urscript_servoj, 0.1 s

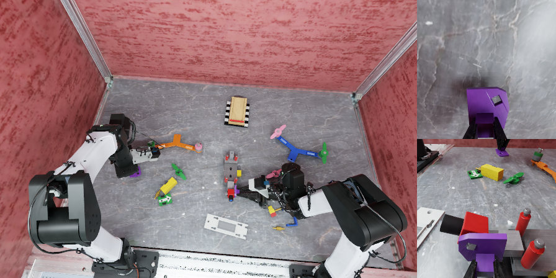R joints 22 113 28 48 -64 -35, 243 -47 36, -1 96 -27, 100 1 2, 15. L joints 7 99 64 -57 -2 71, 286 348 51, -4 4 -100, -90 -44 2, 15. Camera 25 54 827, 47 3 -88, 8 -100 1
servoj([0.3774, 1.9770, 0.4869, 0.8438, -1.1219, -0.6102]) # right
rq_move(215) # right
servoj([0.1260, 1.7337, 1.1236, -0.9993, -0.0348, 1.2398]) # left
rq_move(215) # left

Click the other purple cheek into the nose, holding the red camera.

rq_move(255) # right
servoj([0.1676, 1.7281, 1.1335, -0.9407, -0.0298, 1.6883]) # left
rq_move(255) # left
